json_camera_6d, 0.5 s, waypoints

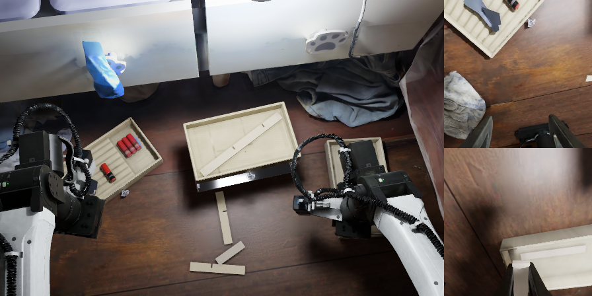R 250 145 884, -1 32 95, 13 -94 32, 16. L -260 136 785, 0 33 94, 99 11 -4, 60. Camera 967, 0 -32 -95
{"right": {"position": [0.250, 0.145, 0.884], "rotation": [-0.992, -0.125, 0.034, 0.129, -0.939, 0.319], "gripper": 0.016}, "left": {"position": [-0.260, 0.136, 0.785], "rotation": [0.117, -0.937, 0.328, 0.993, 0.110, -0.040], "gripper": 0.060}}

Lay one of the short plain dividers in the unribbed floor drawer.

{"right": {"position": [0.301, 0.138, 0.912], "rotation": [-0.992, -0.123, 0.004, 0.117, -0.934, 0.336], "gripper": 0.010}, "left": {"position": [-0.260, 0.135, 0.785], "rotation": [0.122, -0.936, 0.329, 0.992, 0.115, -0.042], "gripper": 0.060}}
